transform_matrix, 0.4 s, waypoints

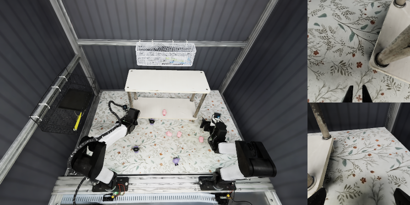R 371 -340 96, 94 -15 -31, -16 -99 0, 94. L 374 233 96, 66 22 -71, 33 -94 2, 13. Camera -118 70 885, 64 -1 -77, -1 -100 1
right matrix: 0.310 -0.163 0.937 0.371 -0.056 -0.987 -0.154 -0.340 0.949 -0.005 -0.315 0.096; gripper: 0.094
left matrix: 0.669 0.334 0.664 0.374 0.252 -0.942 0.220 0.233 0.699 0.020 -0.715 0.096; gripper: 0.013

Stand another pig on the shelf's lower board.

right matrix: 0.309 -0.163 0.937 0.371 -0.056 -0.987 -0.153 -0.340 0.949 -0.005 -0.314 0.096
left matrix: 0.681 0.277 0.677 0.351 0.195 -0.961 0.198 0.185 0.706 -0.003 -0.709 0.115; gripper: 0.007
